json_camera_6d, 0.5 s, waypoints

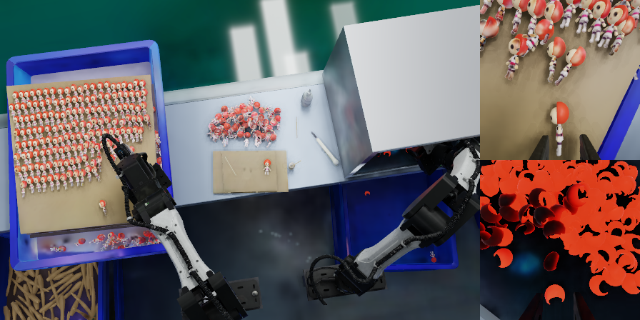R 478 -33 1432, -40 -22 89, 74 -65 17, 26. L -242 40 1303, -28 -24 93, 81 -57 10, 26. Camera 1413, 0 -23 -97
{"right": {"position": [0.478, -0.033, 1.432], "rotation": [-0.546, -0.723, -0.423, 0.738, -0.654, 0.166], "gripper": 0.026}, "left": {"position": [-0.242, 0.040, 1.303], "rotation": [-0.510, -0.782, -0.358, 0.813, -0.574, 0.097], "gripper": 0.026}}

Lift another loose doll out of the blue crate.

{"right": {"position": [0.478, -0.033, 1.431], "rotation": [-0.548, -0.724, -0.420, 0.737, -0.655, 0.168], "gripper": 0.026}, "left": {"position": [-0.244, 0.044, 1.311], "rotation": [-0.520, -0.785, -0.337, 0.809, -0.579, 0.098], "gripper": 0.026}}
